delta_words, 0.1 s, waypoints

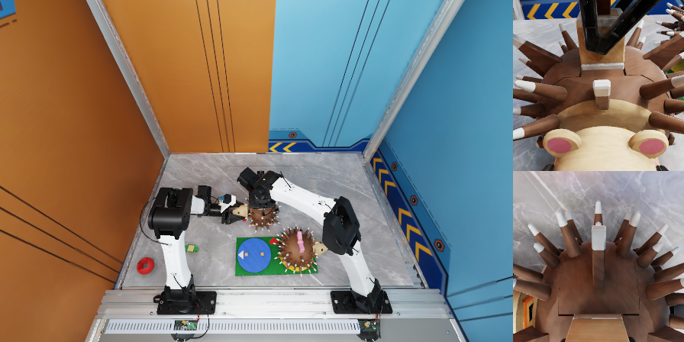R 16 767 470, -1 94 35, 100 0 5, 31. L -68 829 467, 98 19 5, 4 5 -100, 60. Camera 884, 0 76 65, 100 1 0

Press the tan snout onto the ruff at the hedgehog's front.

R right 0 tipaway 0 close 31 L left 5 down 1 near 2 tipnear 2 tipright 1 close 42
